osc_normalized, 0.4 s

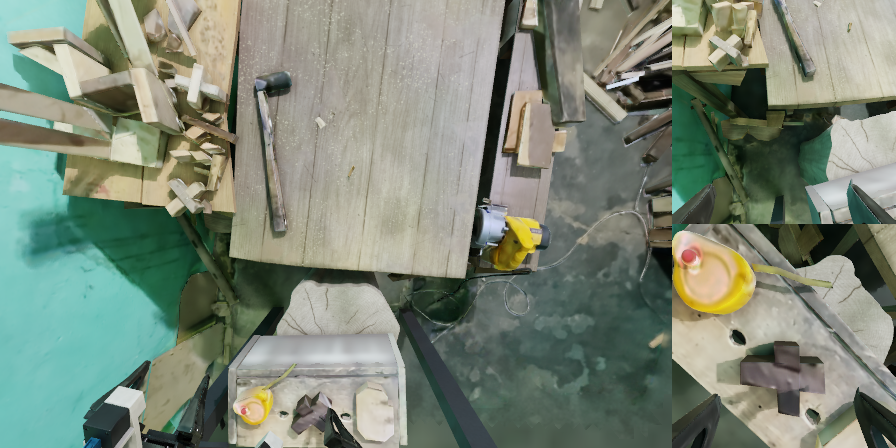R 127 28 61, 22 22 -95, 75 -67 1, 91. L 249 226 107, 65 -14 -74, -22 -98 0, 87. Camera 492 -31 500, -5 4 -100, 0 -100 -4

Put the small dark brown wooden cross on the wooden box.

[-0.013, -0.232, 0.244, 0.000, -0.001, 0.000, -1.00, 0.000, 0.000, 0.000, 0.000, 0.000, 0.000, -0.92]
